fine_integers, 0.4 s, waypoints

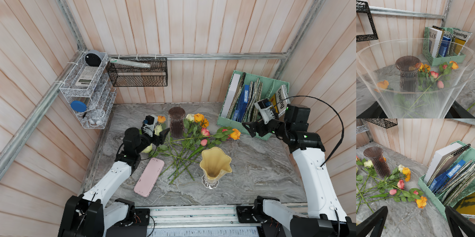R 324 -268 326, 78 38 -50, 49 -87 11, 92. L 346 142 253, 77 -63 -14, -63 -78 6, 69. Camera -130 68 895, 63 -1 -77, -2 -100 -1
32425,-26820,32635,-24803,-7353,-14778,9240,34555,14156,25332,19658,-6378,16752,6928

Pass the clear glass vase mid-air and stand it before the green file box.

31920,-23994,34189,-23775,-9065,-13479,9240,34720,8708,27986,17028,-8393,16323,6281
